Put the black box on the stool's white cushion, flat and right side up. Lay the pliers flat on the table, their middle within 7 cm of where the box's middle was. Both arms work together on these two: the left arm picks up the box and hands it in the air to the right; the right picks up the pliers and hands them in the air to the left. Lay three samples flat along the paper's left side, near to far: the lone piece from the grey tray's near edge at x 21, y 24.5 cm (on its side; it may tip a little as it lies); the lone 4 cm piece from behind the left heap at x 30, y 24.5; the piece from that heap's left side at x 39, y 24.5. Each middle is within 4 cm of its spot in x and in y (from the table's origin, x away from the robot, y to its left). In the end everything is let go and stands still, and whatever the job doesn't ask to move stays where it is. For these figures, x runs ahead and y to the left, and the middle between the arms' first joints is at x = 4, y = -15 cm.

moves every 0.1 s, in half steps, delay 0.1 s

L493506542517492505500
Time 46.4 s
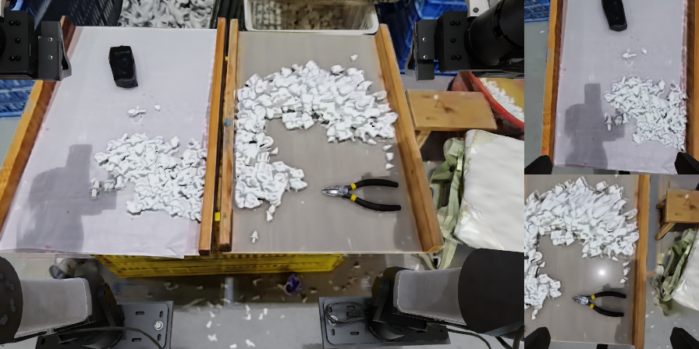C560 R562588346497587550600501504092 L425589340496589546600502505092

L489512583534482508500
L492544625542478509500
L493554654548476508500
L494554662552476507500
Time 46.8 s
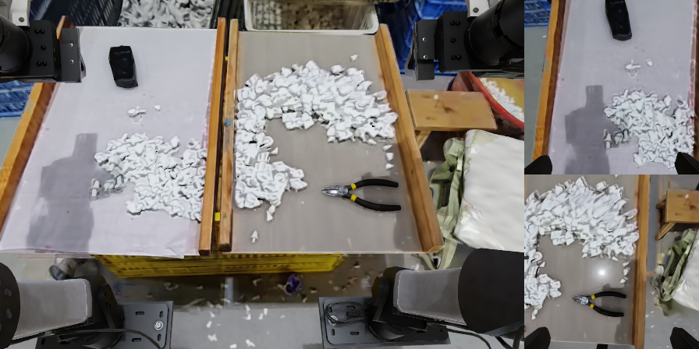C560 R562588346497587550600501504092 L425602352491585551599503511092

L495552665554476507500
L497556663554476507495
L498556659552478507495
L499554655552478505495
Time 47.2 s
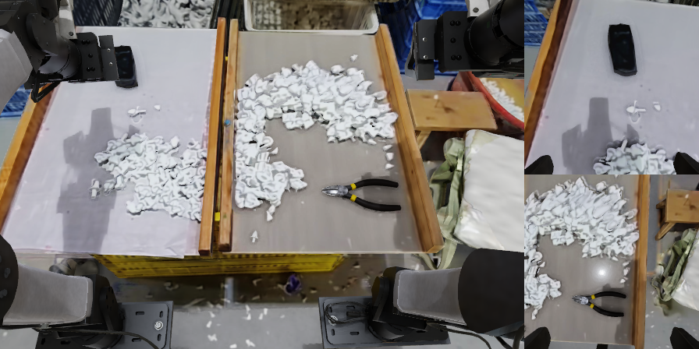C560 R562588346497587550600501504092 L426617369485578561598504519089

L499552651552478505500
L500558634543482504500
L499562620537486503500
L494542601529492503500
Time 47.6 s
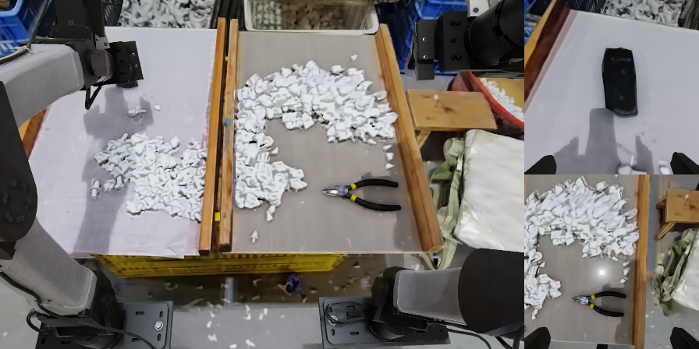C560 R562588346497587550600501504092 L427634388478570568596504527086

L489524585523496502500
L490494559518498501500
L491468542518498501500
L502472522512500500500
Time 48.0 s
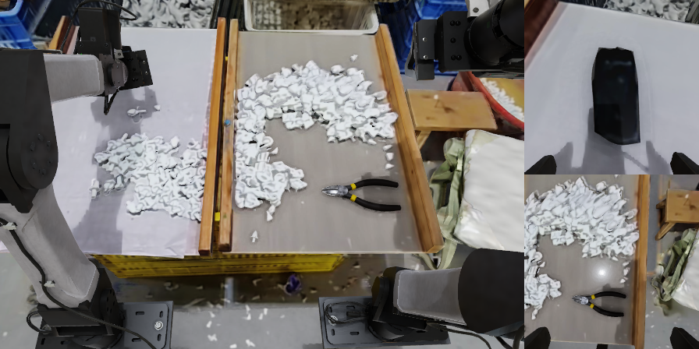C560 R562588346497587550600501504092 L426645396477569569596503528086

L508492509504504499500
L507494507
L505492507
L505492507
L505492507
L503492508
L503492508
L503492508
L503492508
L503492508
L503492508
L503492508
L503492508
L501494506
L501494506
L501494506
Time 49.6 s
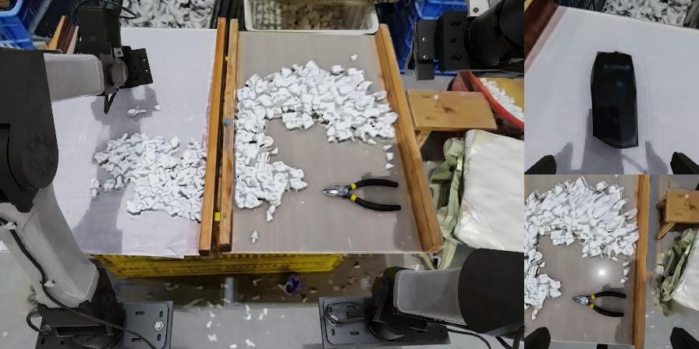C560 R562588346497587550600501504092 L426644396478568570596503528086

L501496504
L501496504
L501496504
L501496504
L501496504
L501496504
L501496504
L500496502
L500496502
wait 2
L483500540511492502500
L465504577517484503500
L464526582517486503500
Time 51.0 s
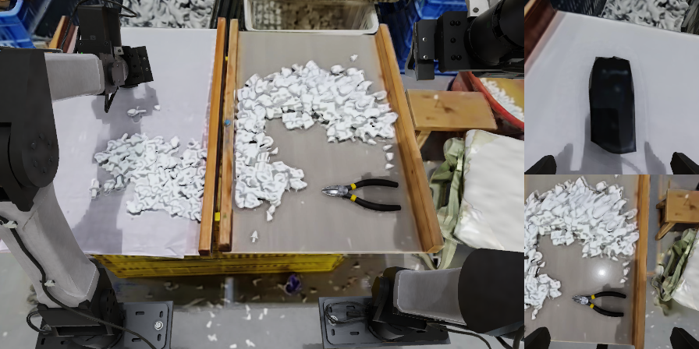C560 R562588346497587550600501504092 L426644400478566572596502528086

L466544561511488502500
L469556530502488502500
L474556523500490502500
L480534514500492502500
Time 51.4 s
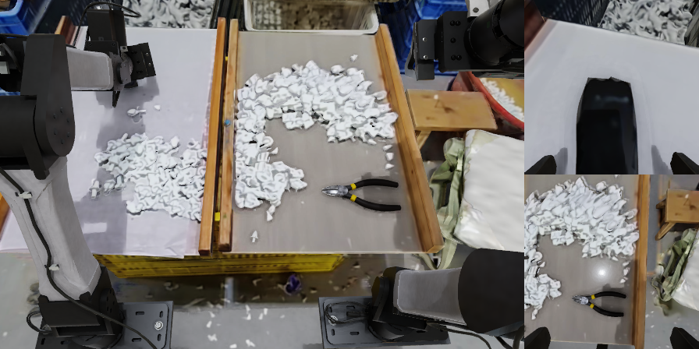C560 R562588346497587550600501504092 L424651409477563574596501529086

L483518505500492502500
L490518490496494501500
L498532478490498500500
L498534478490498500500
